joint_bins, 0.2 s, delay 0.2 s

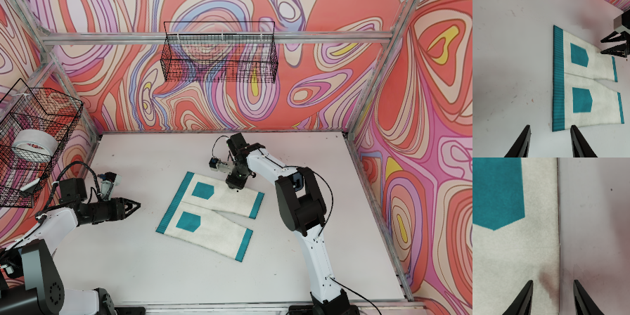R joints 27 134 108 -46 -8 -42, 457 -47 32, 21 27 -94, 93 -35 11, 39. L joints 17 80 42 -26 45 12, 314 283 109, 52 -57 -64, -25 -81 53, 40. Camera -123 -55 887, 63 0 -77, -1 -100 0

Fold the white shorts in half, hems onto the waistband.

128 128 128 128 128 128 110 128 128 128 128 128 128 111
